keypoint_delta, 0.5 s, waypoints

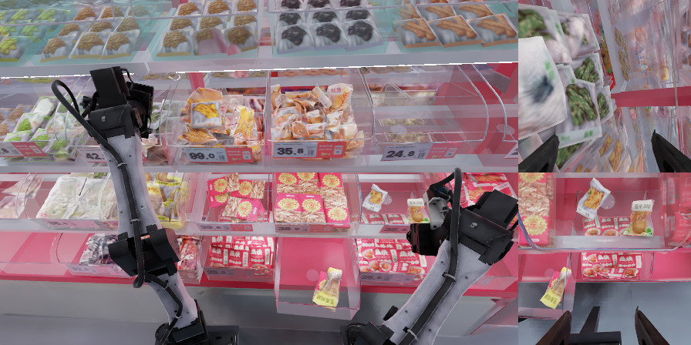R 355 588 394, 4 77 64, 100 0 -6, 55. L -325 363 670, -14 37 92, 26 -88 39, 84. Camera 750, -4 67 74, 100 6 0

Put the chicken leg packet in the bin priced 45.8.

R500500500505500500496500500 L557480369539517492489471514
